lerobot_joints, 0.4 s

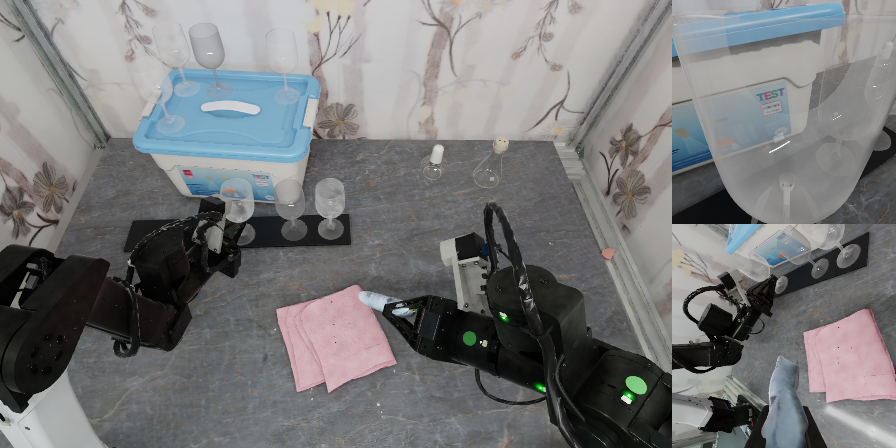R joints 43 50 40 -21 -10 54, 207 -73 218, 50 70 -51, 15 -65 -75, 21. L joints -11 110 31 66 15 9, 435 190 90, 89 -41 -22, -43 -90 -10, 6. Camera -6 -2 712, 58 2 -81, 2 -100 -1
{"right_j1.pos": 42.5, "right_j2.pos": 50.4, "right_j3.pos": 40.1, "right_j4.pos": -20.6, "right_j5.pos": -10.5, "right_j6.pos": 53.9, "right_grip.pos": 22, "left_j1.pos": -10.6, "left_j2.pos": 110.1, "left_j3.pos": 31.4, "left_j4.pos": 65.7, "left_j5.pos": 14.7, "left_j6.pos": 9.1, "left_grip.pos": 7}

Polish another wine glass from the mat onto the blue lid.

{"right_j1.pos": 45.8, "right_j2.pos": 54.6, "right_j3.pos": 39.7, "right_j4.pos": -15.8, "right_j5.pos": -7.8, "right_j6.pos": 55.5, "right_grip.pos": 0, "left_j1.pos": -7.7, "left_j2.pos": 90.6, "left_j3.pos": 27.7, "left_j4.pos": 35.4, "left_j5.pos": 25.7, "left_j6.pos": 33.8, "left_grip.pos": 0}
